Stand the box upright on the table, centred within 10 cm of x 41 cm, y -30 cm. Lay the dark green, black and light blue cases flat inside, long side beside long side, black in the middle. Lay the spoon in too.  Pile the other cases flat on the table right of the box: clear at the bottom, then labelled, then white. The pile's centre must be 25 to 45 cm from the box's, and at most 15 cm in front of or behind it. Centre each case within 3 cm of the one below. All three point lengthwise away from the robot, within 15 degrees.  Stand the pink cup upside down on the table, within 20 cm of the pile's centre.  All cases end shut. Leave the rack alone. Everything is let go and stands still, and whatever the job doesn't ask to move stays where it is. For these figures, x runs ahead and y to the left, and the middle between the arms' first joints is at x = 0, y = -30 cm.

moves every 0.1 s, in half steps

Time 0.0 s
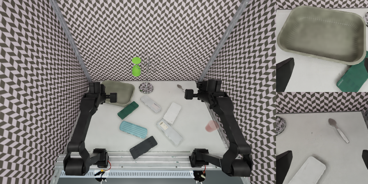C550 R593648377500561579600502499086 L442657377503567574600499497086

R490508504498496498500 L510508488498506500500
R479514508495494497500 L522514476496510503500
R458528515489486496500 L544528448493520505500
R442542520485480492500 L561540427491528506500
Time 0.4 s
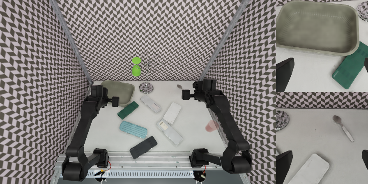C550 R587653379496566575600500505086 L448661369508570571599501487086

R425554525480474491500 L576552412487536508500
R414560529476470490500 L582554407485538509500
R410564531476468488500 L583554403485540509500
R410564529476468488500 L581554403487540508500
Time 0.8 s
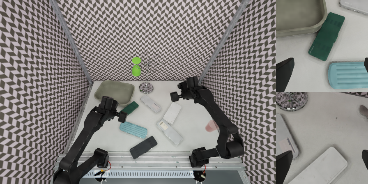C550 R570665385487578562596496526086 L465671350522577560592504460086

R410564529476468490500 L581554403487540508500
R408564530476468490500 L581554403485538509500
R408564530476468490500 L583554401485538509500
R410564529476468490500 L581554401487538508500
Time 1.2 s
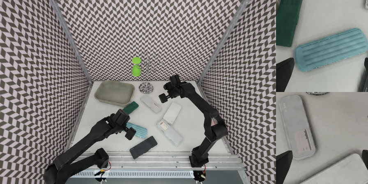C550 R554677390482587546589495545086 L479681333531583546579505439086

R410562531476468490500 L581556403487540508500
R410564531476468488500 L581556403487538508500
R421556527480472489500 L576552410487536508500
R431550522483476493500 L571546415487534508500
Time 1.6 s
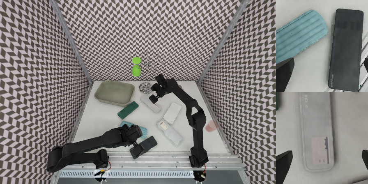C550 R536690395481594527577498564086 L495691313536589530560503420086

R452532516487484496500 L551534441491524506500
R467522510491488495500 L534522460494516503500
R485508505496494499500 L515510481498506500500
R494502503 L505504493
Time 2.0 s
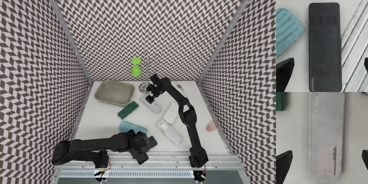C550 R529695397481596518571501571086 L502696304537591521549501413086

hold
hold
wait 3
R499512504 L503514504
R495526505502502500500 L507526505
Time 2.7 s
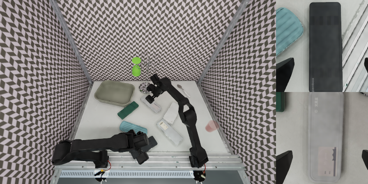C550 R529697398481596518571501571086 L502698305536591521549501413086

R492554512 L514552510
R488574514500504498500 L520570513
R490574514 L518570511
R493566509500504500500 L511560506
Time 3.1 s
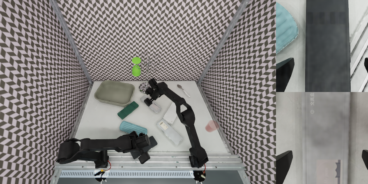C550 R527710400482597519572500569086 L505711307536591521550500413086

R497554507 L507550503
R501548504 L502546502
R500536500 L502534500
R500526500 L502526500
